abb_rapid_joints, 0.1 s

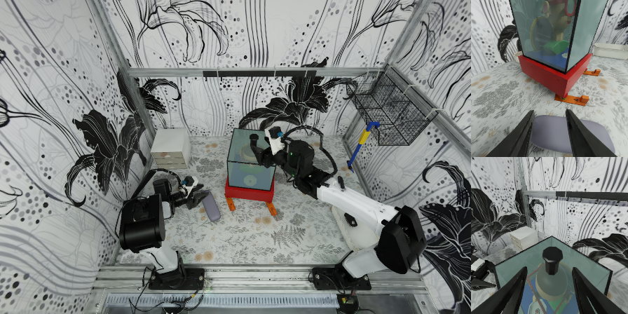R joints 37 87 66 12 -2 0, 393 -9 331, 78 61 -13, 62 -79 1, 70. L joints 14 95 28 28 68 35, 328 232 100, 51 -82 -26, -85 -53 1, 44. Camera -137 80 901, 63 1 -77, 0 -100 -1
T_ROB_R: MoveAbsJ [36.7,86.5,66.0,12.2,-2.0,-0.1], vmax, fine, tool0;
T_ROB_R: g_MoveTo 69.6;
T_ROB_L: MoveAbsJ [14.1,94.6,28.1,27.9,67.9,35.2], vmax, fine, tool0;
T_ROB_L: g_MoveTo 44.1;

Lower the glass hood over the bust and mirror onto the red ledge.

T_ROB_R: MoveAbsJ [36.3,80.2,61.3,11.1,-2.0,-0.2], vmax, fine, tool0;
T_ROB_R: g_MoveTo 69.9;
T_ROB_L: g_MoveTo 45.2;
